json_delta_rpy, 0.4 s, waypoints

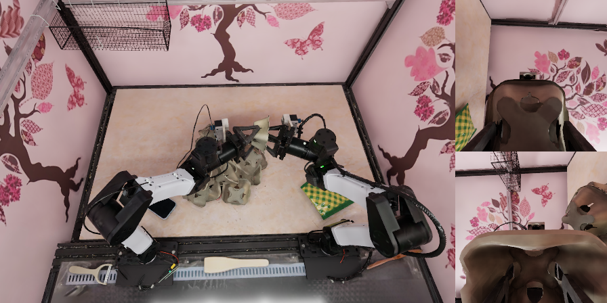R 305 -84 245, 41 91 2, -1 3 -100, 51. L 305 -60 244, 51 -86 1, 3 3 100, 64. Camera -126 47 917, 49 -2 -87, -4 -100 0

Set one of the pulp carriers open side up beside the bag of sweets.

{"right": {"position": {"x": -2.1, "y": -3.1, "z": -1.8}, "rotation": {"roll": 0.0, "pitch": 0.4, "yaw": -0.2}, "grip": 0.71}, "left": {"position": {"x": -1.2, "y": 8.4, "z": -1.1}, "rotation": {"roll": 0.1, "pitch": 0.0, "yaw": -0.5}, "grip": 1.00}}
